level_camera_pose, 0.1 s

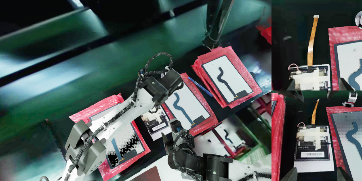R 128 715 140, -32 58 75, 92 -2 40, 56. L 57 712 291, -3 93 37, 92 -12 38, 60. Camera 818, -1 91 41, 100 1 0
R532679285468558575592498540056 L514678323497593537592488538060

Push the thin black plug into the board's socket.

L514676322499593537591486538060
